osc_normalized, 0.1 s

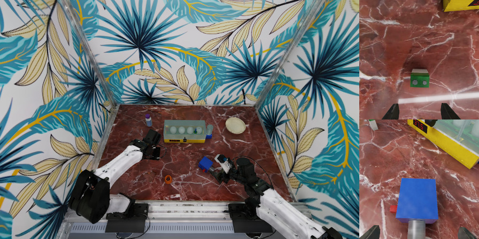R 202 -151 84, 55 62 -56, 75 -66 1, 83. L 272 199 88, 34 -2 -94, -8 -100 0, 45. Camera -106 55 889, 62 -1 -78, 0 -100 1

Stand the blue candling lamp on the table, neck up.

[-0.002, 0.003, 0.000, 0.000, 0.000, 0.000, -0.77, 0.000, 0.000, 0.000, 0.000, 0.000, 0.000, 0.06]
